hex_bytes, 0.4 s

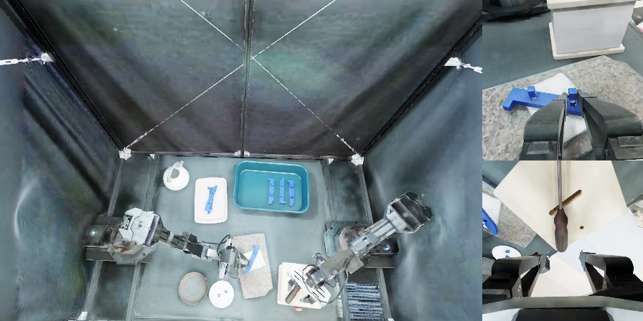R 217 1084 10, -24 93 -27, 74 0 -67, 46. L 53 1199 127, 92 35 -18, -20 0 -98, 8. Camera 1258, 2 89 45, 100 -2 0

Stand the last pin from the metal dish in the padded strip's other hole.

8008008008008008003CF7C380C810800800800F96
